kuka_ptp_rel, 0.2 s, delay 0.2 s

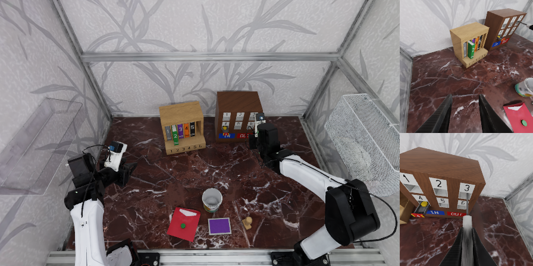R joints 21 92 60 3 23 0, 463 -200 195, 90 -8 -44, 1 -98 19, 15. L joints 25 55 48 -35 42 30, 288 316 231, 78 -37 -50, -42 -91 1, 44. Camera -119 59 889, 64 0 -77, -1 -100 0

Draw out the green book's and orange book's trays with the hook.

R: PTP_REL {A1 1.63, A2 1.33, A3 -0.49, A4 2.47, A5 5.12, A6 -6.90}
R: GRIP(0.0)
L: GRIP(44.7)
